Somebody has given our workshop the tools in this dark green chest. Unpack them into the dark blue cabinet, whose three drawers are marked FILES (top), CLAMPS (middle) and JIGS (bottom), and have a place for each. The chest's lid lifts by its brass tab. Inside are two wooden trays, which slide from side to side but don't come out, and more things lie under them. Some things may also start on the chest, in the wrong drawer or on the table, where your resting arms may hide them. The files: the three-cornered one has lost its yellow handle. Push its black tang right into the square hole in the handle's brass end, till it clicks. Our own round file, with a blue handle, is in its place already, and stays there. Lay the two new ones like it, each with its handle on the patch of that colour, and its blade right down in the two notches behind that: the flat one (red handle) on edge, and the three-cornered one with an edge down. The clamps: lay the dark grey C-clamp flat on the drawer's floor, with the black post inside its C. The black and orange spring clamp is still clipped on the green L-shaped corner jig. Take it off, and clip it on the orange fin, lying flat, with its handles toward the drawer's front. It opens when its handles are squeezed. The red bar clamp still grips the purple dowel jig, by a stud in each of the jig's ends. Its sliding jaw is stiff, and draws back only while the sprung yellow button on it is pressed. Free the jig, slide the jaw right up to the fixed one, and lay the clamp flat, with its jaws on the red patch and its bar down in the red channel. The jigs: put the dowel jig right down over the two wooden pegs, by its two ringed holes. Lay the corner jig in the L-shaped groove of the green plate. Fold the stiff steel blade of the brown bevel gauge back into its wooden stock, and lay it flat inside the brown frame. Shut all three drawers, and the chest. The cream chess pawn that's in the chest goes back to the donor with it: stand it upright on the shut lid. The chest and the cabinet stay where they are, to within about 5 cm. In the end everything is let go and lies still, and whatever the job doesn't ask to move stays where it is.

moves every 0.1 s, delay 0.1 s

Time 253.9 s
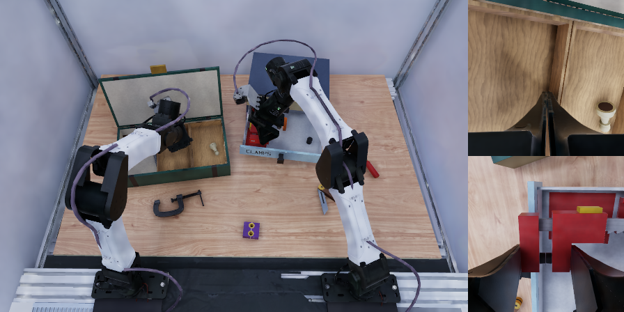C559 R517715398447584491514519597048 L458733406509578562591468527000

R493505501498499504490 L502499501
R494503500498499504490 L502499501
R495500500499499504490 L502499501
R497499501500499503490 L502499501
R498500501 L502499501
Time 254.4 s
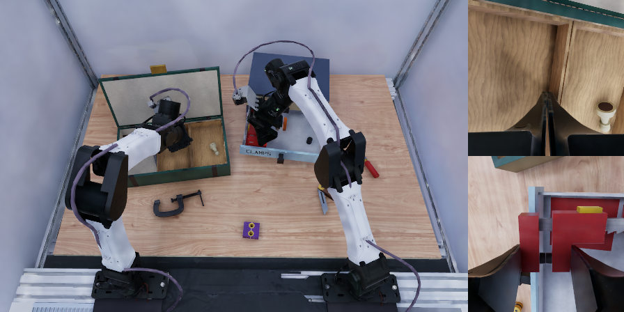C559 R516717398445582489513522597048 L458733406509578562591468527000

R500499502 L502499501
R501499502 L502499501
R501499502 L502499501
R501499502 L502499501
R501499502 L502499501
R501499502 L502500501
R501500502
hold
L502499501
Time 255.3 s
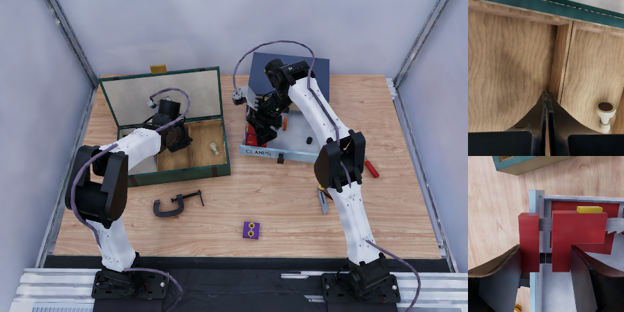C559 R515717398444582488512522597048 L458733406509578562591468527000

hold
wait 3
R501501502 L497497499
R502501505501501500490 L492495498
R502503510503502501490 L489481495502500500500
R503506514504502501490 L486467491503500500500
